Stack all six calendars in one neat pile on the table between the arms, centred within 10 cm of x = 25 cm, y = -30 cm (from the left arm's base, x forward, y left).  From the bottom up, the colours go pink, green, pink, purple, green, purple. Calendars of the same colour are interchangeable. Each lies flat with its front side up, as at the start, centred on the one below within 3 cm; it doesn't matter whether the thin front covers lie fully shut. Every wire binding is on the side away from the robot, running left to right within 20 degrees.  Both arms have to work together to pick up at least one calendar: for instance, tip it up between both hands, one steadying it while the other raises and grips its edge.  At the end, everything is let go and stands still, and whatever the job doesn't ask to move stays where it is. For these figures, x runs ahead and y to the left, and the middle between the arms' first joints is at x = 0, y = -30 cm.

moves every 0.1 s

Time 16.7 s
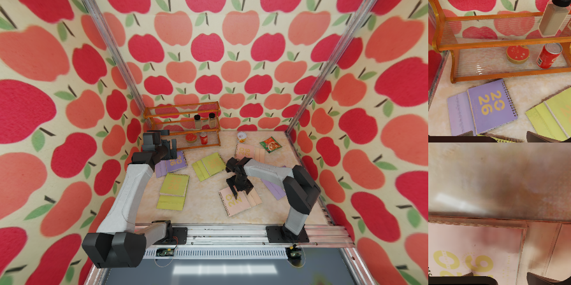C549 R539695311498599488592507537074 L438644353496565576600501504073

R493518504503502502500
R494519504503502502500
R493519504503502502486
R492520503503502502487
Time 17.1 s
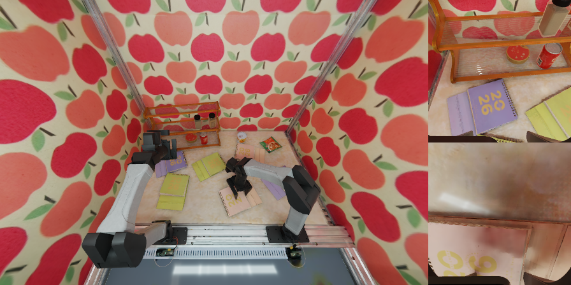C549 R538695310495599486592510537061 L438644353496565576600501504073

R494519504504502501484
R496519505504502500491
R494519504503502503488
R493519504501502506489
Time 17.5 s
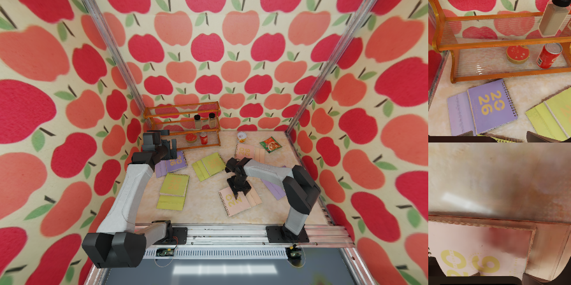C549 R537695310493599486592512537054 L438644353496565576600501504073

R491517503500502509489
R489515502499502512491
R487508501500502512494
R484501500499501512500
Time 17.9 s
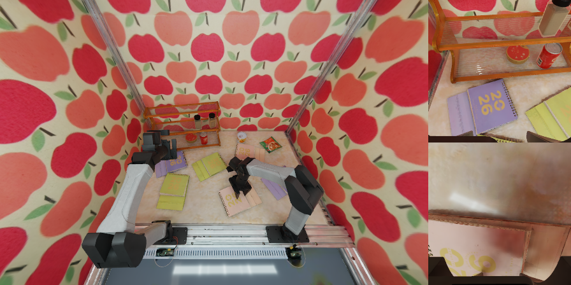C549 R538695310487598484592518535046 L438644353496565576600501504073

R480490499498501513500
R479480499498501515500
R480464498495501516500
R479448499493500517500
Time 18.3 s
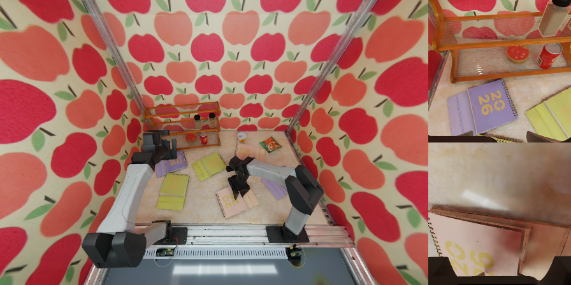C549 R533692309477595478590529533042 L438644353496565576600501504073

R476445498490499517495
R475451495488497517495
R478465490485495514483
R482477487482494511491
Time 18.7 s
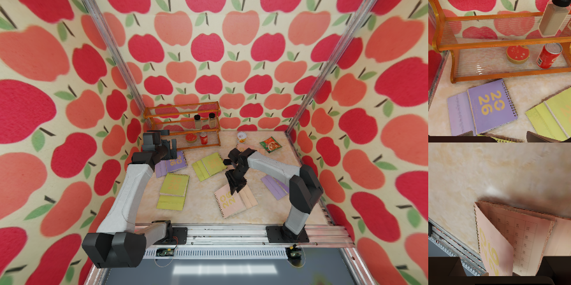C549 R526679309464588470583545533031 L438644353496565576600501504073

R486489487480493508479
R487493488481493508493
R488496490484493507481
R489500491487493507493
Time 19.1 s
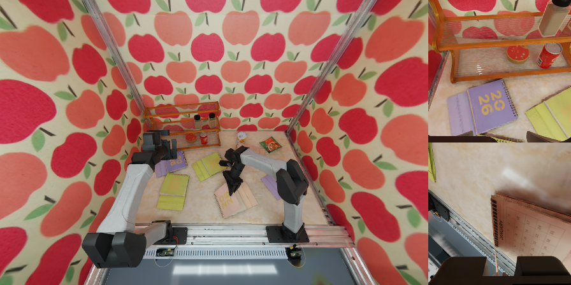C549 R521676306460576449577558527004 L438644353496565576600501504073

R494501497492500505495
R498504503496506502500
R499503511499518500500
R499501518499529500500
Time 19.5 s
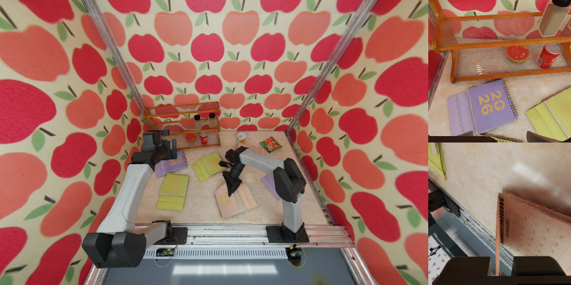C549 R520676305454570446575564518002 L438644353496565576600501504073

R499498528502540499499
R498494538504548499498
R498492545504554499498
R497491549504558500498
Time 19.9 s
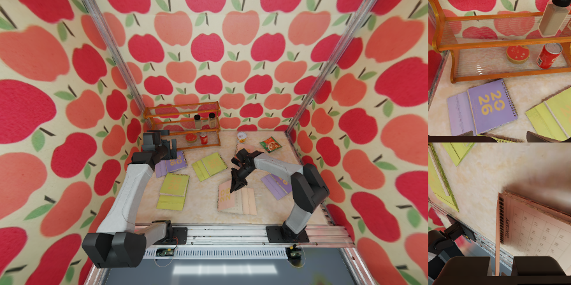C549 R521675311438570465577563490002 L438644353496565576600501504073

R499492550504561500499
R501493551504562501499
R504494552504563501499
R507495552504563502500
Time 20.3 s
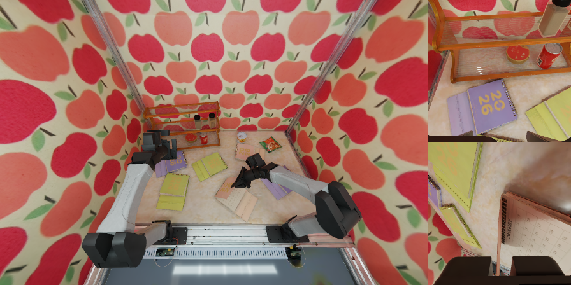C549 R522675320430571508559563450001 L438644353496565576600501504073

R509497550504561502500
R511498546504559502500
R512499541504553501500
R516501537503548501500
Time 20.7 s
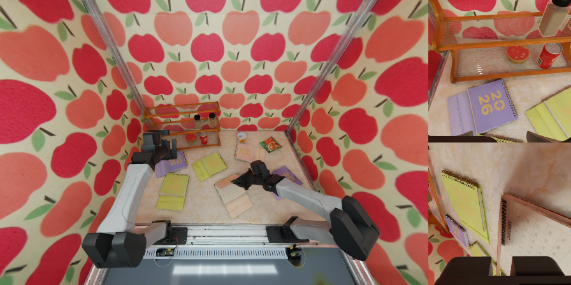C549 R523676328441570540531565431001 L438644353496565576600501504073

R518501531503540501500
R518502525502532501500
R516501518501523500500
R514501513501517500500
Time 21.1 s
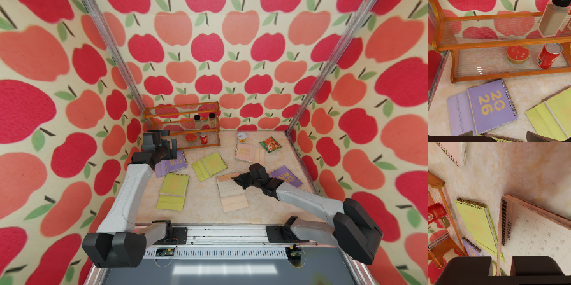C549 R524676334452570554514566426001 L438644353496565576600501504073

R512501509501512500500
R510502506500509500500
R509502504500507500500
R508501503500507500500
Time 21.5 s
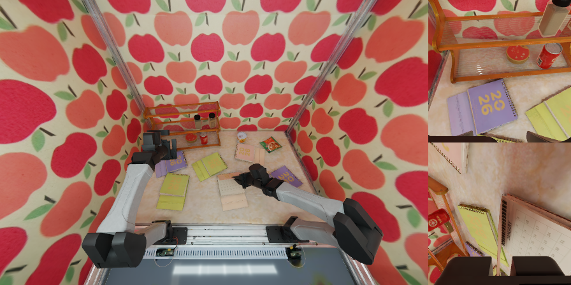C549 R525676335454569556511566426001 L438644353496565576600501504073

R508502502500506500500
R508502502500506500500
R508501503500506500500
R507501502500506500500
R507502502500506500500
R507501502500506500500
R508501502500506500500
R508502502500506500500
R508502502500505500500
R508501502500505500514
R507501501500505500514
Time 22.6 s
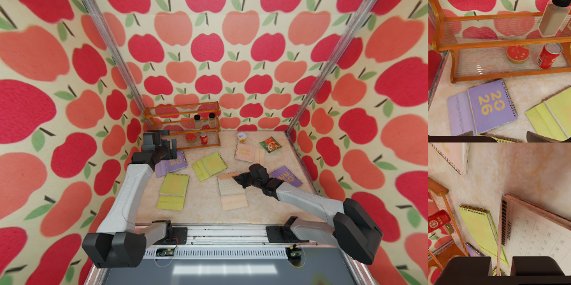C549 R526676336455569556510566426009 L438644353496565576600501504073

R510495496500505500527
R513489491500504500511
R519478482501504500522
R524471475501504500512
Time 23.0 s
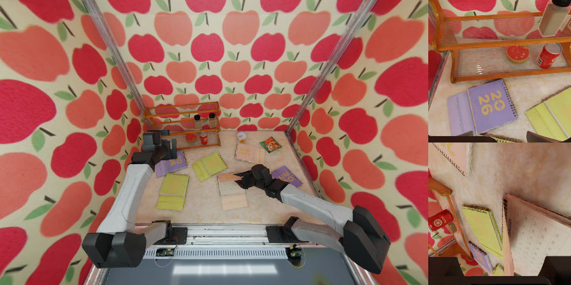C549 R528671333455568558509568427039 L438644353496565576600501504073

R525473473499504499522
R524481474497504498511
R501480496501492485517 L509508503501501496483
R478470519507481474507 L518516507502502492483
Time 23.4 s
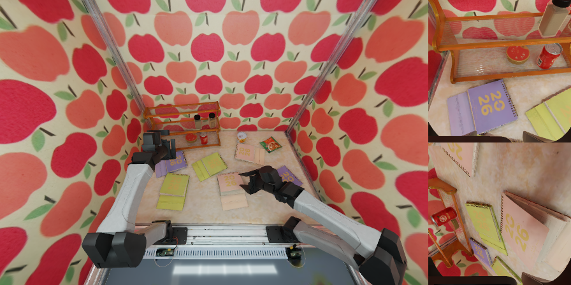C549 R532663328457571556515567427063 L438645353497565576600500504055

R458463539514469467511 L539534509503505483475
R454468544518463463500 L559547510504508475489
R457486541519457458508 L575554502505510467471
R458501541519453454505 L582551497506511462490
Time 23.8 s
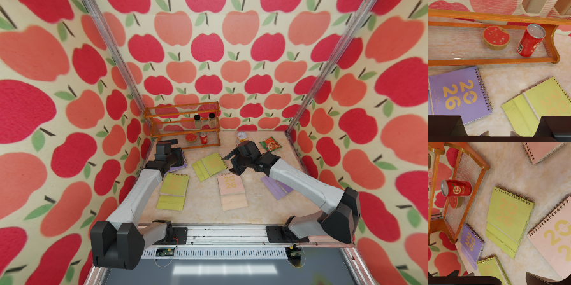C549 R511653344460575553560565453072 L454665352516566573598479498020

R460519540518450452500 L579545488506510460471
R464530538518448450500 L575538483506510461490
R472540531516449452500 L559528484506509467493
R478545527515449454500 L546520488506507473500
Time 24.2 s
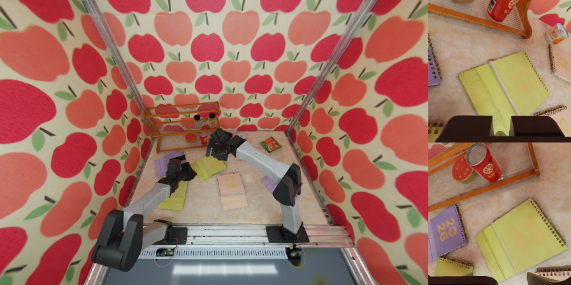C549 R493662358467581548593535504074 L473684342542559569585449491000

R488551519512454458500 L529509499506504482500
R494553515511458462500 L518502505507503488500
R502550508508468470500 L511494507506502493500
R505543506507476477500 L507494505505502495500
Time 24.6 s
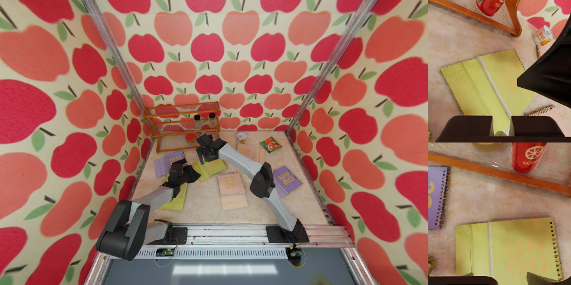C549 R489679362475586544591505541074 L478687343549551570580441487000

R506527505505485486500 L505497501502501497500
R504516507505492493500 L504501499
R501509507505497497500 L503504497
R499505507504499499500 L503505496
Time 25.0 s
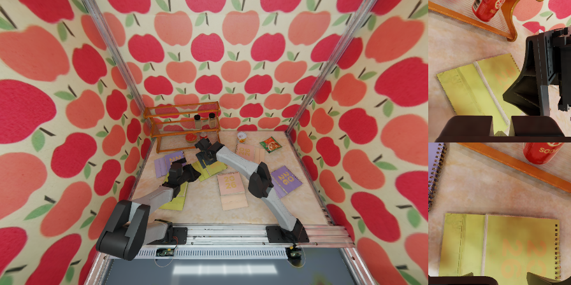C549 R491687361480588542584494553074 L478685344550548572579440485000

R498500507504500500500 L503505496
R497497507504500501500 L503505496
R498497506504501501500 L502506496
R498497506504501501500 L502506496
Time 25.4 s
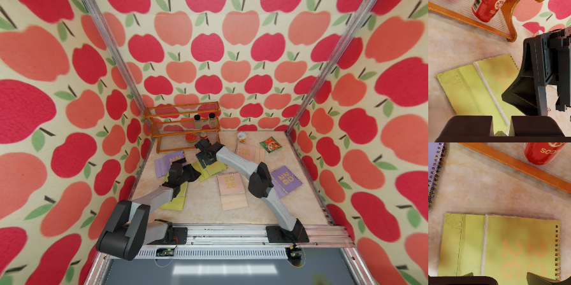C549 R491687362479588542584494554074 L478685344550548572578440485000

R499498505503501501500 L503505496
R499498505503501500500 L503506496
R499497505503501500500 L502506496
R499497504503501500500 L502506496
R499497505503501500500 L502506496
R500497505503501500500 L503506496
R499497505503501500500 L502506496
R499497505503501500500 L502505496
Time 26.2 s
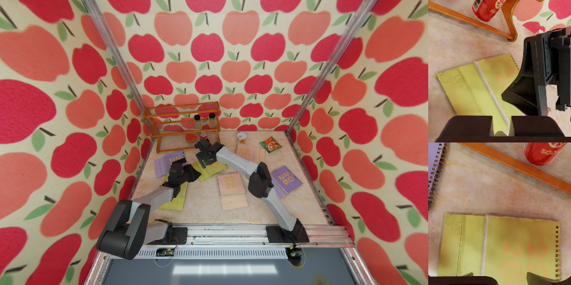C549 R491688362479588543584494554074 L478685344550548572578440486000

R499497505503501500500 L502504496
R499497504503501500500 L502504496
R499507507503503500500 L502505496
R497517508502504500500 L502506495
R497525507501504500500 L502508496
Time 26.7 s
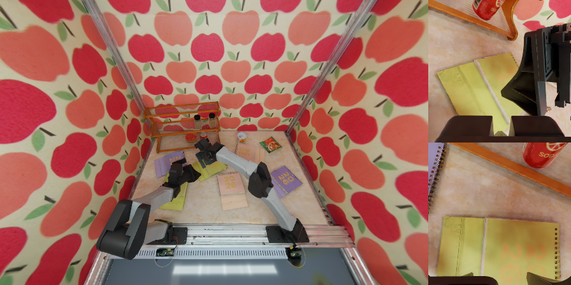C549 R490688363479587544584493553074 L479685344550548572578439486000

R499533505500503499500 L502508497
R500533503500503499500 L502509498
R500529503501503500500 L502508499
R498520505502503501500 L502506499
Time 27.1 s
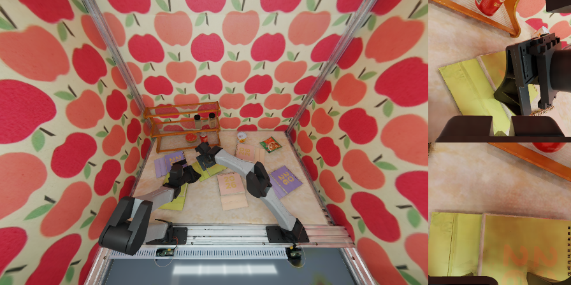C549 R491696362481589542584492553074 L478688343550549571578439486000

R498516506502503502500 L502505499
R499516506502503502486 L502504499
R499516506502503501486 L502505499
R501516505502503500482 L504506500
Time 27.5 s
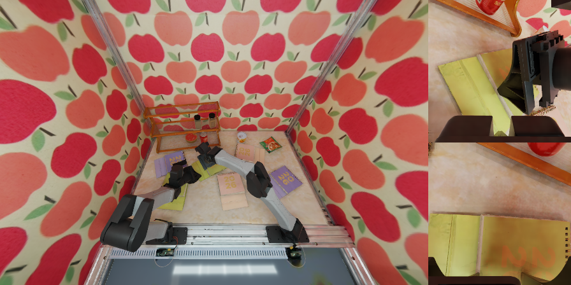C549 R491696364481587545585491553056 L478689343550549571578439486000

R501516503501502499492 L506506501
R503516503502502497488 L507506501
R505516505503502494492 L507505503
R509514506504502491500 L506505504
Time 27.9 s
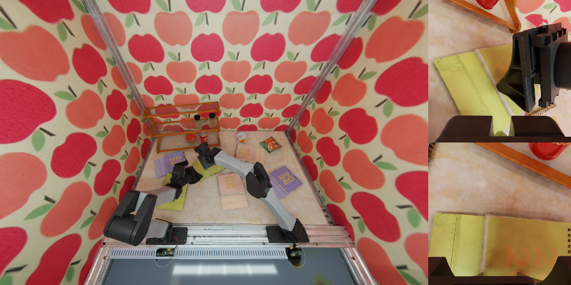C549 R490696364481586547584489553045 L480691343552549570578439485000

R511511506505503488500 L505505505
R514505507506503487500 L505504506
R516499507505503487500 L505504506
R519489507506502486500 L505504507
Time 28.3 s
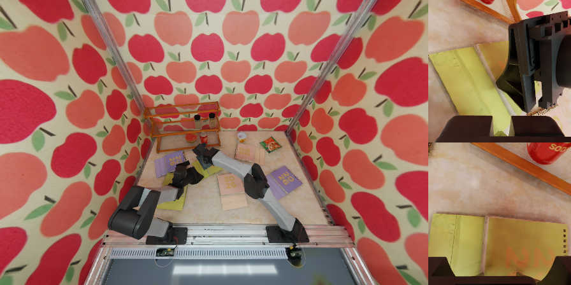C549 R490696365488585551583481552044 L482694343552550569578439485000

R522480508506502485500 L505505508
R523465507510502484500 L505505508
R522454506514501484500 L506505509
R526459506517500484494 L504504507
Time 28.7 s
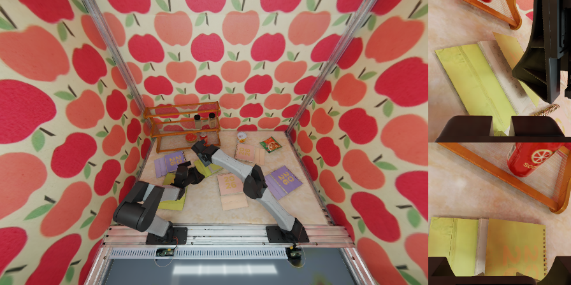C549 R494688368498581559581467549043 L484695345553548570577438484000

R529463506519498484494 L502506505
R529464508521497487483 L500506503
R523461514525496492490 L499507502
R515463520527494497479 L499507501
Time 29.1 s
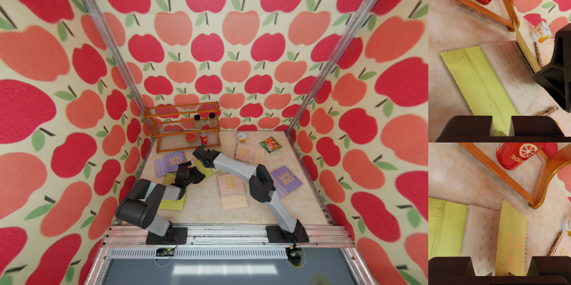C549 R503686366507574567571449549021 L485695346553547571577438484000

R510468519527493499490 L499507501
R505475520525493501483 L498507500498499502500
R500487517521492502490 L498507500498499502500
R495488513514494503495 L498507500498499502500
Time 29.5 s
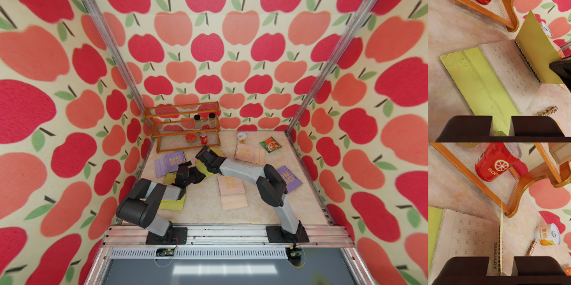C549 R509680370505554584564433539002 L485695346553546571576438483000

R491487508509495504500 L498507501498499502500
R489474505506497503500 L498506501498499502500
R488463502505498503500 L498506500498499502500
R483446499506499502499 L497504500498499502500
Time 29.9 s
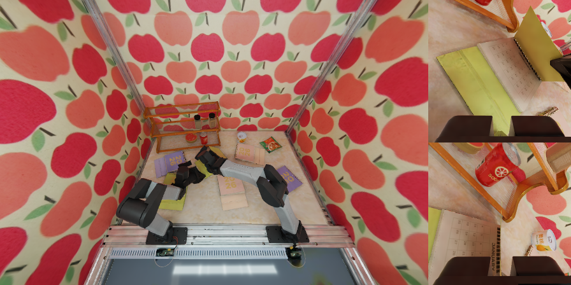C549 R508679371504552585561431539001 L485695346553546571576438483000

R479432496507499500499 L497503500497499502500
R472425489508499498499 L496502499497499502500
R468427483507500497499 L495502498497499502500
R468436483507498495499 L502503502496499503500
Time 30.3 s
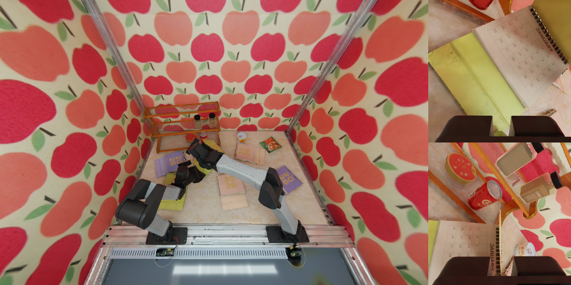C549 R497655369501547589557427538002 L485693347553544572576438483000

R473444485506496494499 L510504505496499503500
R483452489505491493498 L502502498495499503500
R490457493505487492499 L492499489496500502500
R500462492505481491499 L475492476496499502500
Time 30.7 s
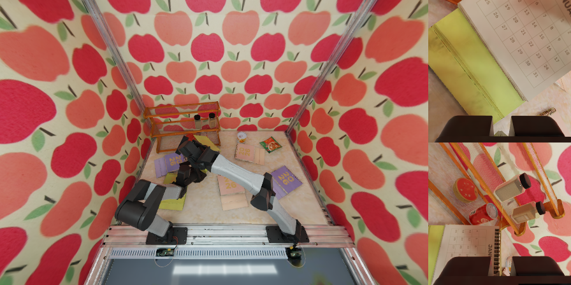C549 R489643366494543590548423541001 L486693346552547571577438484000

R504458490505476493499 L465483465
R514441486507472498499 L461480458
R516425487508470505499 L462484453497502502500
R526419484507469509499 L468493454494503502500
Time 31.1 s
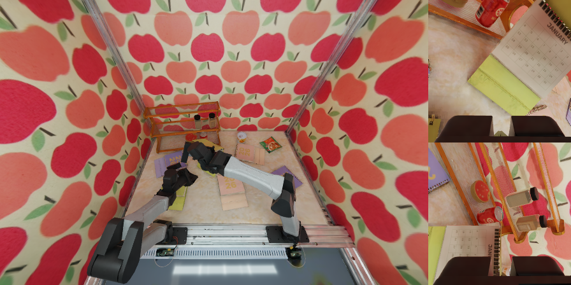C549 R494636360474547585528420553001 L473682337549541576577439483000

R535421484505469511499 L474501455491504502500
R542430472499470511499 L484508461490505502500
R543437460495471512499 L490512467489505501500
R538450435488472512499 L497513475491505501500
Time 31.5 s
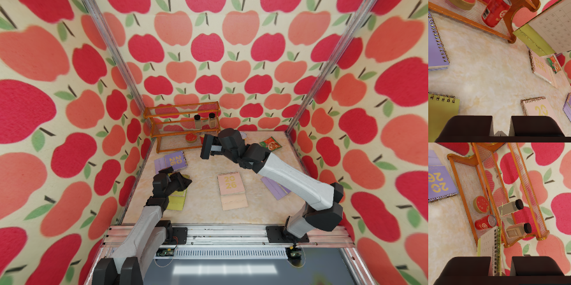C549 R507620355452546575523424561001 L466679330549543575578439484000

R536466415482473510499 L499511483493504500500
R536482399478474507499 L501508489495503500500
R539492392476475505499 L500505492497502500500
R539497395478477503499 L500504494
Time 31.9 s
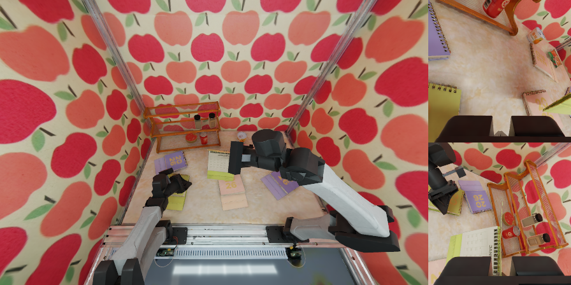C549 R520609325430553548508439579001 L466681326552547572577438485000

R540498403481480502499 L499503495
R534499425486483501499 L499503496
R528500442490486500499 L499503496
R519500464493490501499 L499503496
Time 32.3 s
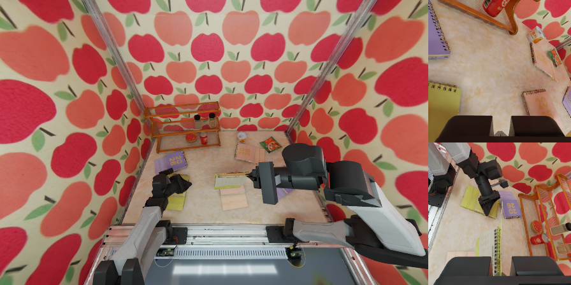C549 R530609302424559527493450586001 L466681326552547571577438485000

R512498477496492502499 L499503496
R507494487498495503499 L499503496
R504492492500497504499 L499503496
R503490496502499505499 L499502497
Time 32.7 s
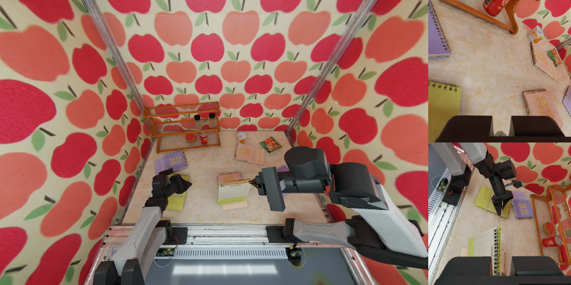C549 R532611298424562520487455588001 L466681326552547571577438485000

R502488498503499506499 L500502497
R502488499503500506499 L500502498
R502488499503500506499
R502488499503500506499
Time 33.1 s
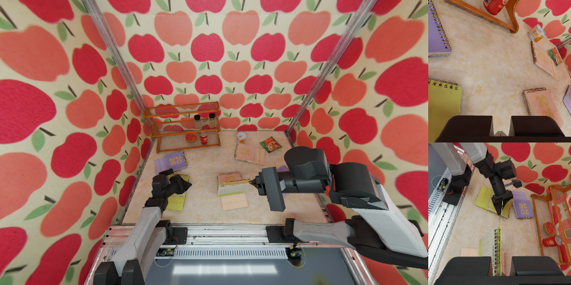C549 R532611298424562520487455588001 L466682325552548571577438485000

R502488499503500506499
R502488499503500506499
R501489499503500505499
R499491500502500504499
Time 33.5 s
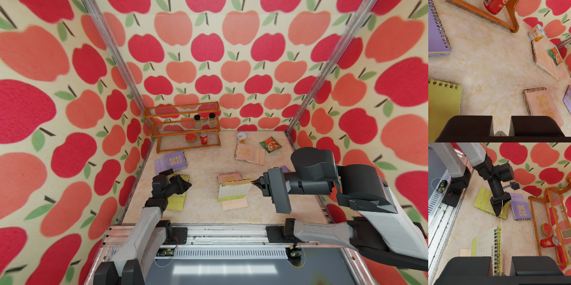C549 R534609297423560521488454588001 L466682325552548571577438485000

R496495502501500503499
R495496503
R495496502
R495496502
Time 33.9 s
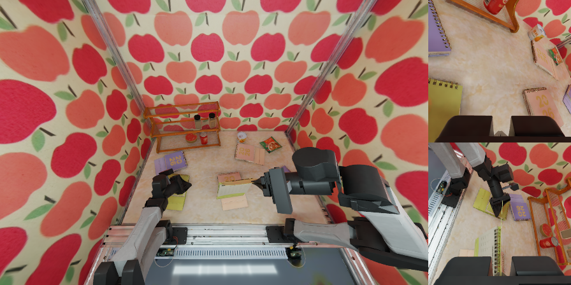C549 R534608297422559521488453588001 L466682325552548571577438485000

R496497502
R496497502
R496497502
R496497502
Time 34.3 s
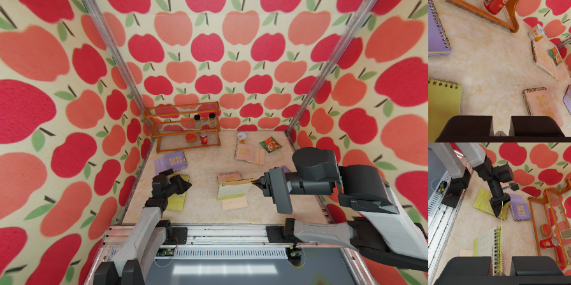C549 R534608297422559521488453588001 L466682325552548571577438485000

R496497502
R496497502
R497497502
R497498502
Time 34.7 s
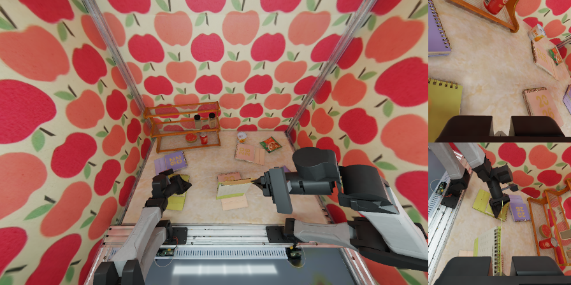C549 R533608297422559521489453588001 L466682325552548571577438485000

R497498502
R497498502
R497498502
R497498502
R497498502
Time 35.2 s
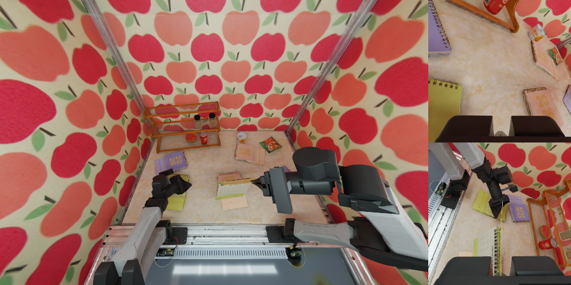C549 R533608297421558521489453587001 L466682325552548571577438485000

R498499501
hold
hold
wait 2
R506512501
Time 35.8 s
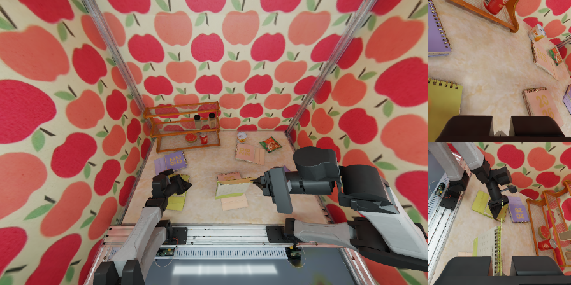C549 R533608298421557521489453587001 L466682325552548571577438485000

R512522501
R512531503502500500499
R507530504506499501499
R498522515510498503499
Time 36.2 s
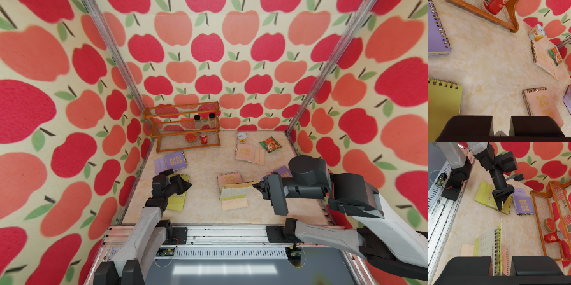C549 R537620298423560522489453588001 L466682325552548571577438485000

R493516526513498504499
R491513541515499505499
R490512547517498505499
R490519550515497504500
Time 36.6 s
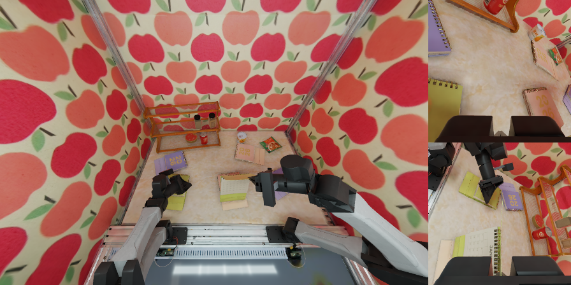C549 R536628312423555532494443582001 L466682325552548571577438485000

R488527550514495503500
R488539548512495502500
R487548545510495501500
R488555534507495501500
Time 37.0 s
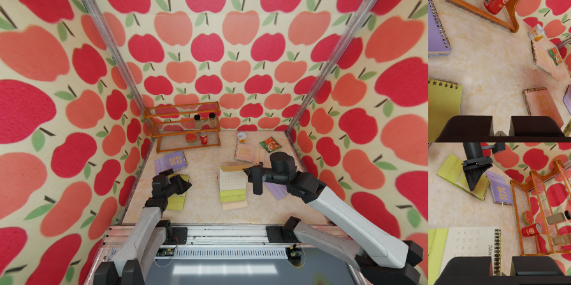C549 R535642328422550538495435576001 L466682325552548571577438485000

R490558525505495501500
R491553513503495502500
R492546507503496502500
R493535503504497503500
